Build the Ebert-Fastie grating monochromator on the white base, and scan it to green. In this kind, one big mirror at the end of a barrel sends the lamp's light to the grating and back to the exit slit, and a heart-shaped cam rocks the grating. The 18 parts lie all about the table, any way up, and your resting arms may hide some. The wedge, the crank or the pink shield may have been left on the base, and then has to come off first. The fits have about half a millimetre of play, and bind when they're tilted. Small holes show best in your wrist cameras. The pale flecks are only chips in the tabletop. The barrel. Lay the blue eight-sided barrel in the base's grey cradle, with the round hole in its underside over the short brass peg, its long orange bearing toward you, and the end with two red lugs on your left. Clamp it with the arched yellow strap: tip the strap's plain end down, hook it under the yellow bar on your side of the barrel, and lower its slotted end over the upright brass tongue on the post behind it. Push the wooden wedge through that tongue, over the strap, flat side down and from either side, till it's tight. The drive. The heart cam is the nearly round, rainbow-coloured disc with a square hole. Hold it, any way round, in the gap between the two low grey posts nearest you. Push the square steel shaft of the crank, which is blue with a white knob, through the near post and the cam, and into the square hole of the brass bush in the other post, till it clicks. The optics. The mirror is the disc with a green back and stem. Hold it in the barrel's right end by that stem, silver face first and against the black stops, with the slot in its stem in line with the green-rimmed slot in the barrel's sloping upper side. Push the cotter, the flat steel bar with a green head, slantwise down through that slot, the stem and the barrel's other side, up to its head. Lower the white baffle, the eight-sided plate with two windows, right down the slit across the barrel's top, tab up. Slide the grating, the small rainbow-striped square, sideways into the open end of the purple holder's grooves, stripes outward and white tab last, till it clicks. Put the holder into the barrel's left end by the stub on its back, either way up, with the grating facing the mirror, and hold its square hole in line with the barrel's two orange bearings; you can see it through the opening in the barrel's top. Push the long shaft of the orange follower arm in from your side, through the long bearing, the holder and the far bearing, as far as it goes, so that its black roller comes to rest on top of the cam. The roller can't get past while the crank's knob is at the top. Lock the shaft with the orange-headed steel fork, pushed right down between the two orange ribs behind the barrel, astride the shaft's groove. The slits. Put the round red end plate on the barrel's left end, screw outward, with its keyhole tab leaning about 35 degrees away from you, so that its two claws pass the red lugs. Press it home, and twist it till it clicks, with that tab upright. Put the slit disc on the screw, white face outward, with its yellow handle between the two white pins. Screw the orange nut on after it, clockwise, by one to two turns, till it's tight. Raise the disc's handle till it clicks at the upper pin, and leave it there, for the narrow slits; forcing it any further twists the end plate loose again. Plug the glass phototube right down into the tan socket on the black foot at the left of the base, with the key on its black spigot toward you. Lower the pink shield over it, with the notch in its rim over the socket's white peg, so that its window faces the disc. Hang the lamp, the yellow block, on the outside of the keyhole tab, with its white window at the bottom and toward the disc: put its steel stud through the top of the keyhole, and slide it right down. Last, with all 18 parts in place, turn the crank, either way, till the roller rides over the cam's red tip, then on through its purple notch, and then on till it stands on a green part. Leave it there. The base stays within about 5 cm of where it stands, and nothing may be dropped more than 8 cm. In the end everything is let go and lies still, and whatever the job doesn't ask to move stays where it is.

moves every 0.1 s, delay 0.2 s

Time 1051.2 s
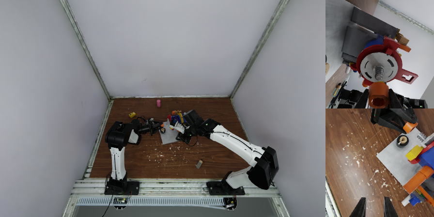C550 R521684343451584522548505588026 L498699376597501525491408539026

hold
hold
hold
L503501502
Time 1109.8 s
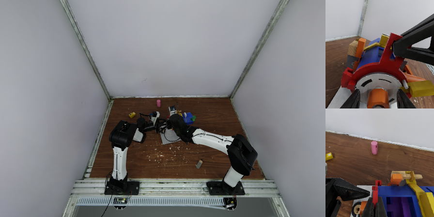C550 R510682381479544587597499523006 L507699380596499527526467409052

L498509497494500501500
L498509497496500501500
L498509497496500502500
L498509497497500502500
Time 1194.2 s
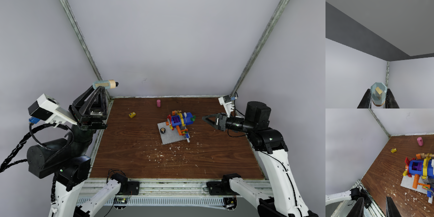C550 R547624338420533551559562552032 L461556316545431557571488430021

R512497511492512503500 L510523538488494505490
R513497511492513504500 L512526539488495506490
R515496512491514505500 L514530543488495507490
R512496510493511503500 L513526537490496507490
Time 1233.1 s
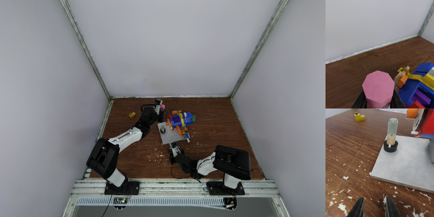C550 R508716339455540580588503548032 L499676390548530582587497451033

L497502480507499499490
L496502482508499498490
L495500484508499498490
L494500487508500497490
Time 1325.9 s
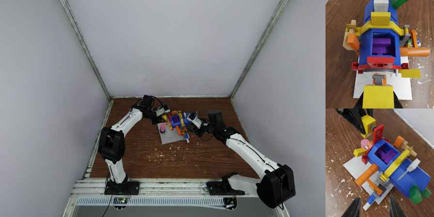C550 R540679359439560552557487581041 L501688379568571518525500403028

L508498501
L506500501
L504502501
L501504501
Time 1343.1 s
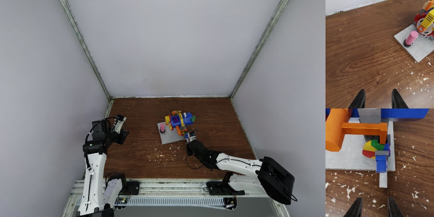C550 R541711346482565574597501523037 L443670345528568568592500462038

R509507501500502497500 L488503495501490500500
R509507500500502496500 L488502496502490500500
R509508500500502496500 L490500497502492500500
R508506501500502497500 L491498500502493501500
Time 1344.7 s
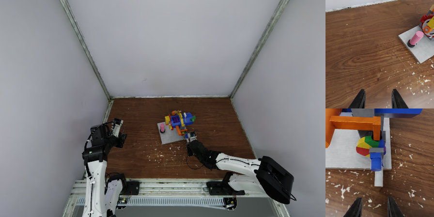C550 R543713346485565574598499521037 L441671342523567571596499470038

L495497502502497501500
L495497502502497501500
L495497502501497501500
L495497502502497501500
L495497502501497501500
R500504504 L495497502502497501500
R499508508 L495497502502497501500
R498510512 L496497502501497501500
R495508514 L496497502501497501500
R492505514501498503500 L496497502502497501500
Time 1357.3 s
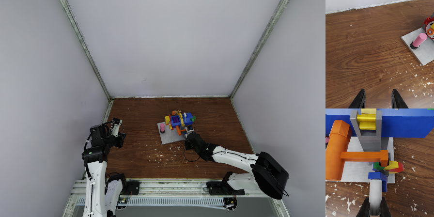C550 R539708353483568572597500523014 L440670342520566572596500474038

R520502505502503496500
R518503504502503497500
R517505504502503497500
R518506503502503497500
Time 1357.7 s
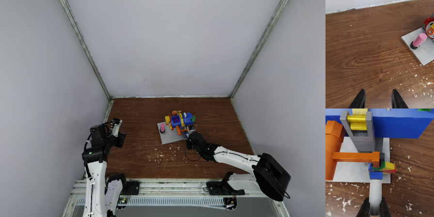C550 R542708354484568572597499522014 L440670342520566572596500474038

R517507503501503497500
R516508503501503497500
R513507502
R511507501
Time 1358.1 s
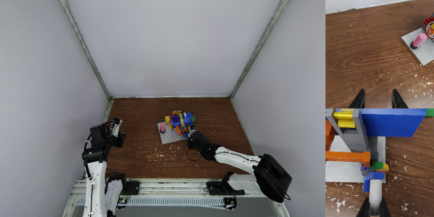C550 R544709354486567572598498522014 L440670342520566572596500474038

R510508501
R510508500500501499500
R510509500
R509509500
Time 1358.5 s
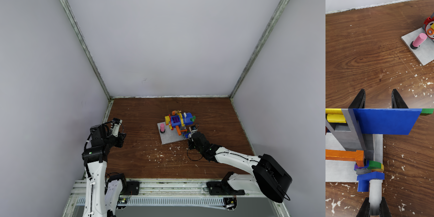C550 R546710355486567573598497521014 L440670342520566572596500474038

R508510500
R508511500
R507511499
R506510499
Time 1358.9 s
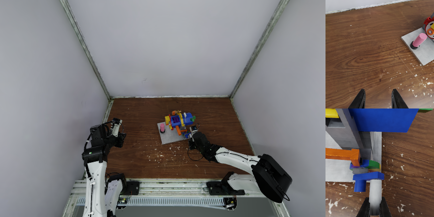C550 R547711355486567573598497521014 L440670342520566572596500474038

R505510499500500500500
R505509499
R504507499
R503505498
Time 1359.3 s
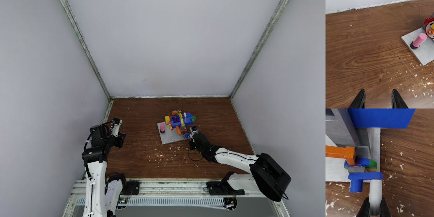C550 R548713355486567573598497521014 L440670342520566572596500474038

R503505498
R503505498
R503505498
R503505498
R503505498
R503504498
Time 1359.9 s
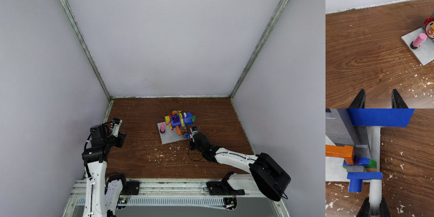C550 R548713355486567573598498521014 L440670342520566572596500474038

R503504498
R503504498
R503504498
R503504498
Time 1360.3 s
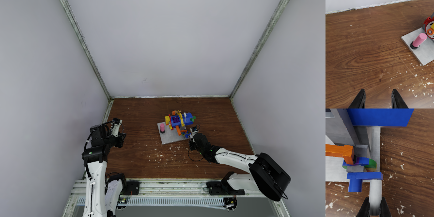C550 R548713355485566573598498521014 L440670342520566572596500474038

R503504498
R503504498
R503504498
R503503498
R503503498
R503503498
R503503498
R502505498
R502506498
R502508498
R501508498
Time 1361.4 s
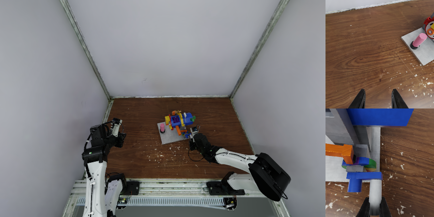C550 R548714355485566573598498522014 L440670342520566572596500474038

R500508498
R500507498
R499507498499500500500
R499506498
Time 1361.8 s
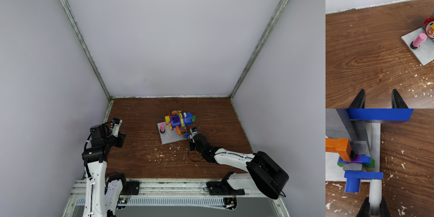C550 R548716355485567573598498522014 L440670342520566572596500474038

R498506498
R497506498
R497506499500500500500
R496505499
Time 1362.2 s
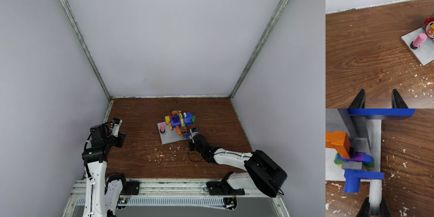C550 R548717355485567573598498522014 L440670342520566572596500474038

R495504499
R495504499
R494503500
R494502500501500501500
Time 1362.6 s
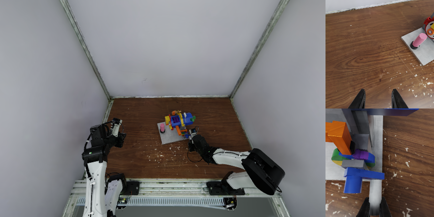C550 R547719355484567572597499522014 L440670342520566572596500474038

R493502500
R492501500
R491501500
R490500501
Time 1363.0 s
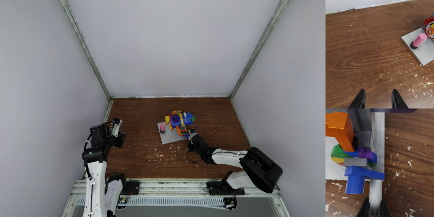C550 R546720355484567573597499522014 L440670342520566572596500474038

R490499501501501502500
R490499501
R489499501
R488498501501500502500
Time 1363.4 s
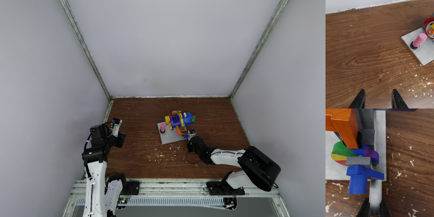C550 R545721355485566573598498522014 L440670342520566572596500474038

R487498501
R487498501
R486498501500500503500
R485498501
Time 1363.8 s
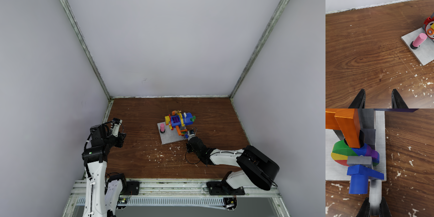C550 R545721355487565575598496520014 L440670342520566572596500474038

R486498501499500503500
R487497501499500504500
R487497501499500504500
R487497501499500504500
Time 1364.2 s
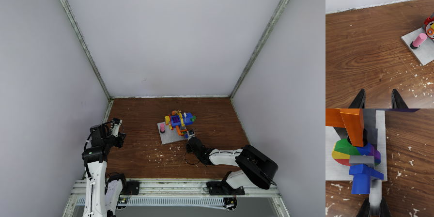C550 R544721354489565575598494520014 L440670342520566572596500474038

R488497501499500504500
R488496501499499504500
R489496501499499504500
R489496501499499504500
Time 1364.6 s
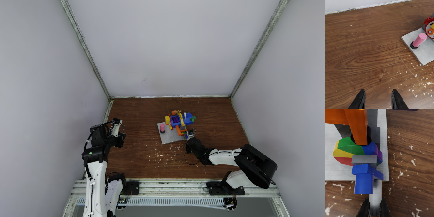C550 R544721354488565575598495520014 L440670342520566572596500474038

R489496502500499504500
R490496502500499504500
R490496502500499504500
R490496502500499504500
R490496502500500504500
R490496502500499503500
R490496502500499503500
R490496502500499503500
R490496502500499503500
R490496502500500503500
R490496502500499503500
R490496502500499503500
R490496502500499504500
R493495502499499504500
R495495502499498505500
R495495502499498505500
R493495500499497504500
R492495500500498504500
R492495500500498503500
R491496500500499503500
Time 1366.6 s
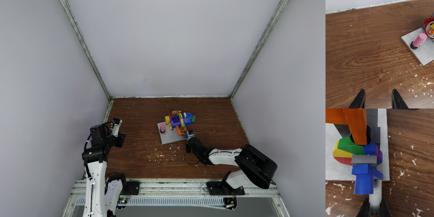C550 R544722354488566574598496520014 L440670342520566572596500474038

R490495500501499503500
R491496501
R491496501
R490496501
R490496501
R490496501
R490496501
R490496501
R490496501
R490496501
R490496501
R490496501
R491496501
R490496501
R491496501
R491496501
R491496501
R491496501
R491496501
R491496501
R492496501
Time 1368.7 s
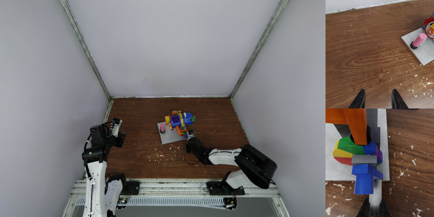C550 R543722354488566574598496520014 L440670342520566572596500474038

R493495501
R495495502
R495495502
R495495502
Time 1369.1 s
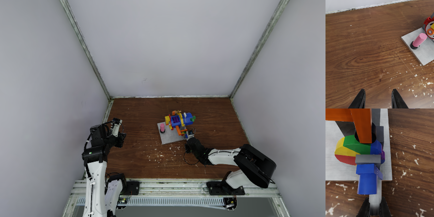C550 R542722354487566574598497519014 L440670342520566572596500474038

R496495502
R496495502
R496495502
R496495502
R496495502
R496495502
R496495502
R496495502
R497495502
R498495502
R498495502
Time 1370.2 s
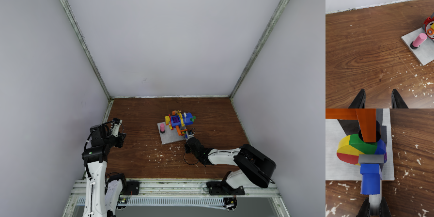C550 R542722354486566574598498520014 L440670342520566572596500474038

R498495503
R498494503501499501500
R497494503501498502500
R498494503
R499494503
R499494503
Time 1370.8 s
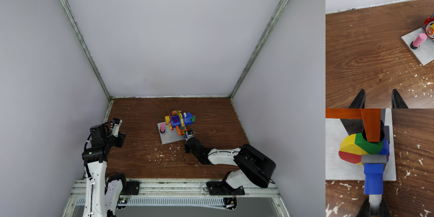C550 R541722354485566573598499521014 L440670342520566572596500474038

R499494503
R498495503502500500500
R497495503
R498495503
R498495503
R498495503
R498495503
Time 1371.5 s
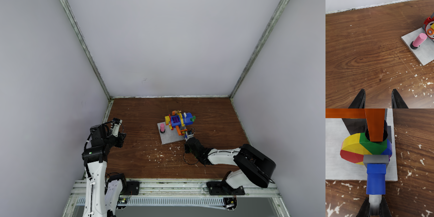C550 R541722354484567573598500521014 L440670342520566572596500474038

R498495503
R498495502
R498495502
R498495502
R498495502
R498495503
R498495503
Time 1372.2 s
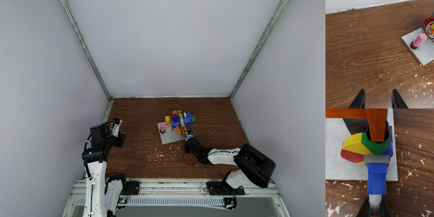C550 R540722354484567573598500521014 L440670342520566572596500474038

R499495503
R499496503
R499496503
R499496503
R499496503
R499495503
R499496503
R499496502
R499496503
R499496503
R500498501501500500521
R500500500500500500521
R503504496499500500513
R508514490496500498500
